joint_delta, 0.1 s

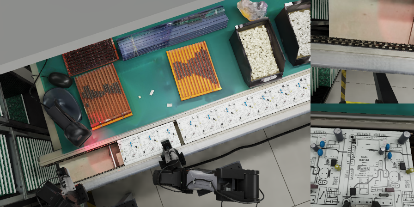R joints 67 83 18 -1 42 56, 183 -67 10, 72 1 -69, 4 -100 3, 23. L joints 36 58 42 -65 5 30, 142 320 104, 17 2 -99, 10 -100 0, 30. Camera 149 -5 1337, 18 -6 -98, -33 -94 0

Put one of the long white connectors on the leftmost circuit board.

R503490497512530509496 L500500500500500500501
